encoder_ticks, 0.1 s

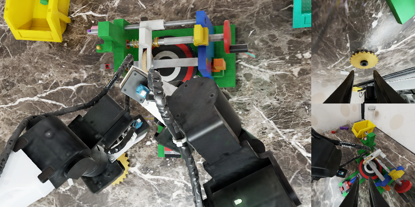R joints 30 89 62 -11 -21 -16, 350 -30 177, 46 68 -58, 83 -56 0, 22. L joints -41 110 78 -74 -1 9, 223 127 53, -18 20 -96, -75 -66 1, 43. Camera 299 -189 692, 7 32 -95, 3 -95 -32
2391,3057,2754,1920,1812,1871,22,1586,3300,2937,1205,2037,2150,43

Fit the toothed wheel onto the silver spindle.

2391,3057,2754,1920,1812,1871,22,1585,3302,2904,1247,2038,2148,44
